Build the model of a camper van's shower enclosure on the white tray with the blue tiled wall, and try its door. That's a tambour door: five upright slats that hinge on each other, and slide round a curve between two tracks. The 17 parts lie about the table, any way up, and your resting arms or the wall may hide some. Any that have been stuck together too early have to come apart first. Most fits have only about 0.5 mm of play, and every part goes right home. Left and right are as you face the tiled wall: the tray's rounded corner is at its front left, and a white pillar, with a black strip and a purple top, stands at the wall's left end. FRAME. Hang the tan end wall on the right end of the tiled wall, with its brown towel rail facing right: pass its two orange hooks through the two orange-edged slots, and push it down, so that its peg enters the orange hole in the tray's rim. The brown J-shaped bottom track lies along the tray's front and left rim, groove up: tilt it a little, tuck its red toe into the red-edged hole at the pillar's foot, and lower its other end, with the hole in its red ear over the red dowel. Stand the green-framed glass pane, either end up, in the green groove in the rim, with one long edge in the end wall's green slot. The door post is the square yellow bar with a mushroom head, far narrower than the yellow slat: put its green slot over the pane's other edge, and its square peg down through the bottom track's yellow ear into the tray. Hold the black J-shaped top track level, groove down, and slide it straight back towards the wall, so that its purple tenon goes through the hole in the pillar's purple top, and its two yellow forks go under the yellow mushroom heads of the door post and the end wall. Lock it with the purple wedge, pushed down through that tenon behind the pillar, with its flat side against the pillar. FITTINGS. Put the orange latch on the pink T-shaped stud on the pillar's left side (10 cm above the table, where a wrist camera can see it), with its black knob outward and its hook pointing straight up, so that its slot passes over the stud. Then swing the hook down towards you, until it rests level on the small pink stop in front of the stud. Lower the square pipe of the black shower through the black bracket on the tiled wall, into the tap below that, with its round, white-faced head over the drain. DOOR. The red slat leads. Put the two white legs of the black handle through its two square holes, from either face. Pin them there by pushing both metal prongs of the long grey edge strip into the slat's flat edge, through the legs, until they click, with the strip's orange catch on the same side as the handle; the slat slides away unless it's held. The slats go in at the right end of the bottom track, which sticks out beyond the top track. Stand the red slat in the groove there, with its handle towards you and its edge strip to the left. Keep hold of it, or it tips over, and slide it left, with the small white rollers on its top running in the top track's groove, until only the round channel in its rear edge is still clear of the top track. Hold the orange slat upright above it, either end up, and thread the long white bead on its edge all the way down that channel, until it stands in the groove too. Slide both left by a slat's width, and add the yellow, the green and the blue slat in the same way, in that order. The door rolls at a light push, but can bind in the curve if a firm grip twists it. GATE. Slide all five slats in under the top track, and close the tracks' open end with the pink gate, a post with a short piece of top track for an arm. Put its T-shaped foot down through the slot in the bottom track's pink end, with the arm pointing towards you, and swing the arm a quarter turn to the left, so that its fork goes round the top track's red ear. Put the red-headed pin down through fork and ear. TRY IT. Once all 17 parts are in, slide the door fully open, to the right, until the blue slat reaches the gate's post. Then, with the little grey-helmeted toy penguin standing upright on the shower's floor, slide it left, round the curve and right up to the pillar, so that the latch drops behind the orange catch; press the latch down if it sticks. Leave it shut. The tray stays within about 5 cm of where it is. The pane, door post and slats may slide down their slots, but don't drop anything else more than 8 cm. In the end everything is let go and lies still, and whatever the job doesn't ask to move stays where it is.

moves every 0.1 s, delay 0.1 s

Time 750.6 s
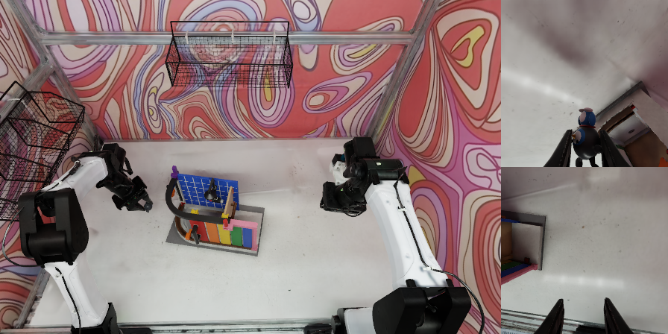C551 R553661348485594532599517496036 L413700369534594504570472566025

L515488487494474486500
L515487488494475486500
L515487488493475486500
L516488488492475486500
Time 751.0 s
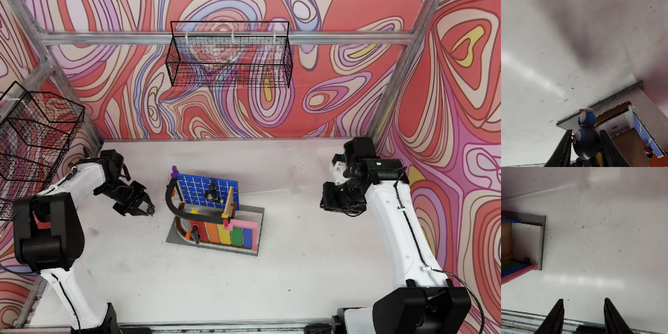C551 R553661348485594532599517496036 L416700364543590505547473584025

L516488488492475486500
L516489487491476486500
L516488487491476485500
L516489487490476485500
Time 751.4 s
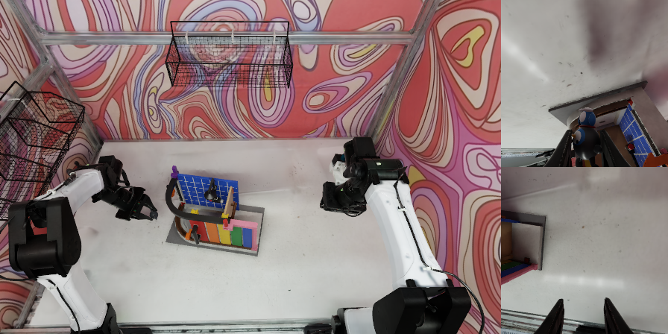C551 R553661348485594532599517496036 L419700360550587505527479594025

L517489486489476485500
L519490486488477486500
L521491486488478486500
L526494488487479486500
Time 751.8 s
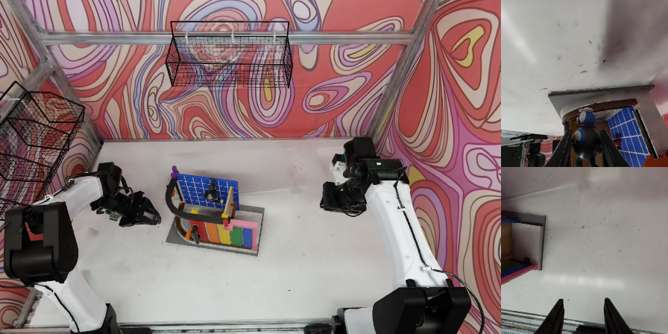C551 R553661348485594532599517496036 L423701355558581507502490600025

L530497488487480486500
L532497493490485488500
L532496496494489491500
L528493501497492493500
